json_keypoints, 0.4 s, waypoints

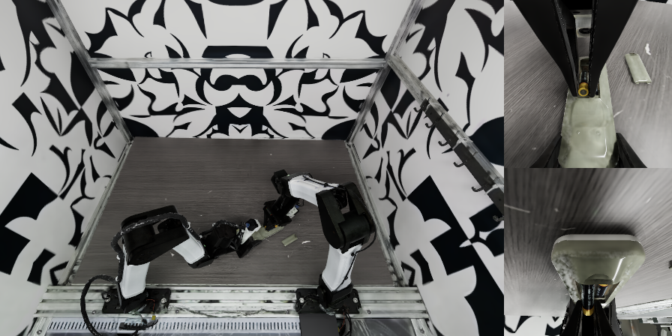R 248 -119 37, -24 42 -88, -87 -50 0, 10. L 217 -74 12, 43 -77 -48, -88 -48 0, 50. Camera -135 -49 871, 62 -1 -78, 0 -100 1
{"right": {"points": [276.5, -169.2, 142.4, 260.8, -112.0, 37.0, 235.1, -126.8, 37.0]}, "left": {"points": [166.2, 18.0, 69.8, 186.8, -90.9, 12.1, 247.7, -57.3, 12.5]}}

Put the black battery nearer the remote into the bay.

{"right": {"points": [276.9, -169.4, 142.4, 267.5, -108.6, 37.0, 228.8, -130.7, 37.1]}, "left": {"points": [166.2, 18.0, 69.7, 191.7, -88.2, 12.1, 242.8, -60.0, 12.4]}}
